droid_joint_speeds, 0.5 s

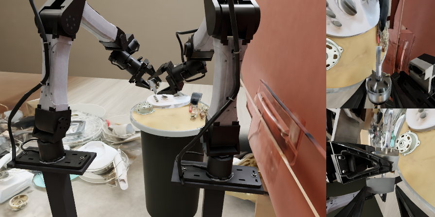R joints 14 90 55 -21 -52 32, 308 -10 150, 13 86 -50, 7 -51 -86, 59. L joints -15 106 77 -37 47 -29, 366 3 137, 8 -78 -62, 2 -63 78, 42. Camera -515 -166 404, 91 14 -38, 15 -99 0

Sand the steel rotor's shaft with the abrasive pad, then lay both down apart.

[-0.10, 0.33, 0.27, 0.03, -0.19, -0.22, 0.80, 0.00, 0.01, 0.01, -0.01, 0.00, 0.02, 1.00]
